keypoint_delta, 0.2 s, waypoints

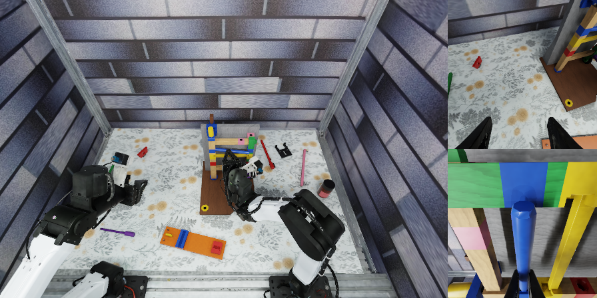R 18 666 535, -14 -1 99, 0 100 1, 11. L -279 613 380, 24 57 79, 95 0 -30, 60. Camera 875, 0 77 64, 100 0 0

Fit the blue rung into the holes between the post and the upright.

R496500500494512500494489500 L500500500504500499496499502
